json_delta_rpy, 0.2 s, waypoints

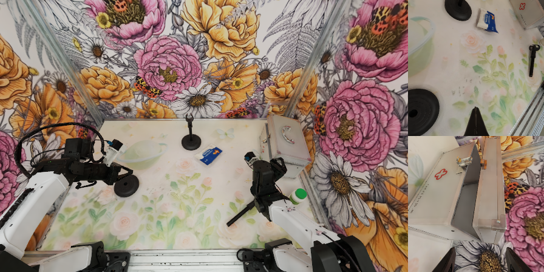R 316 -364 166, 74 -62 -28, 6 -34 94, 61. L 269 221 192, 36 -62 -70, -53 -75 39, 0. Camera -68 -61 797, 65 -1 -76, -1 -100 0

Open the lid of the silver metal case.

{"right": {"position": {"x": 1.1, "y": 6.6, "z": 18.1}, "rotation": {"roll": -4.6, "pitch": -5.8, "yaw": 3.8}, "grip": 0.64}, "left": {"position": {"x": 0.4, "y": 0.0, "z": 1.0}, "rotation": {"roll": -0.1, "pitch": 0.2, "yaw": 0.0}}}
